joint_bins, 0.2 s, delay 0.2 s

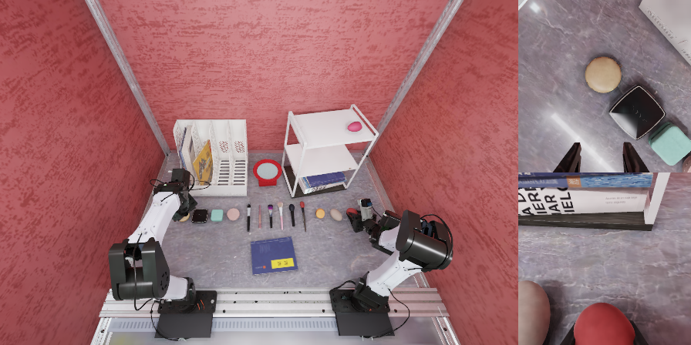R joints -29 102 22 40 -41 -25, 345 -376 26, 84 28 -47, 29 -95 -3, 32. L joints 3 83 63 -55 -13 -41, 300 361 127, 24 25 -94, 72 -69 0, 32. Camera -110 58 884, 63 -1 -78, -1 -100 0

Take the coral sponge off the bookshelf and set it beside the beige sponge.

129 127 127 129 130 130 55 128 128 128 128 128 128 89
